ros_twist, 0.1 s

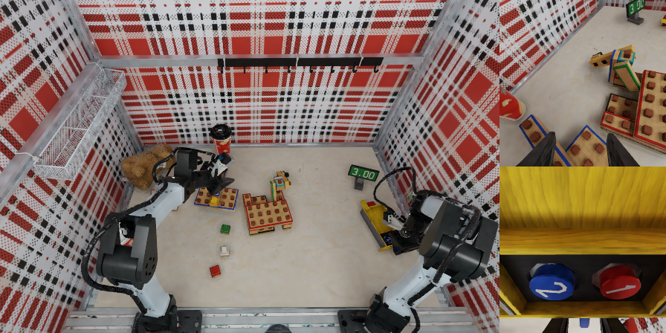R 217 -467 23, -18 -4 -98, 24 -97 0, 29. L 434 134 181, 51 -69 -51, -84 -52 -15, 47. Camera -122 57 899, 64 0 -77, -1 -100 -1

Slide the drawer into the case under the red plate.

right_twist: {linear: {x: -0.004, y: -0.003, z: 0.003}, angular: {x: -0.03, y: 0.04, z: 0.02}}
right_gripper: {position: 0.028}
left_twist: {linear: {x: 0.000, y: 0.000, z: 0.000}, angular: {x: 0.00, y: 0.00, z: 0.00}}
left_gripper: {position: 0.048}
